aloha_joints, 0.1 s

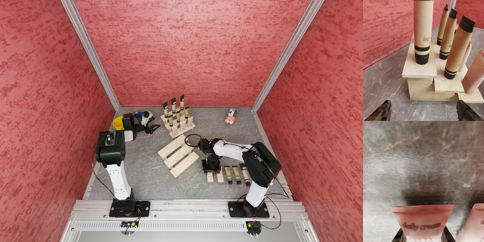R joints 38 105 60 -57 -9 38, 184 -127 18, -25 0 -97, -2 -100 0, 38. L joints 7 117 63 26 60 24, 491 215 120, 54 -80 -24, -82 -57 4, 74. Camera -120 50 894, 63 -1 -78, 0 -100 1
[0.117, 2.043, 1.104, 0.462, 1.042, 0.414, 0.79, 0.668, 1.825, 1.049, -0.988, -0.150, 0.656, 0.40]

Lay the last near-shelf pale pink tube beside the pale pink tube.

[0.122, 2.062, 1.129, 0.491, 1.070, 0.412, 0.78, 0.668, 1.825, 1.049, -0.988, -0.150, 0.656, 0.35]
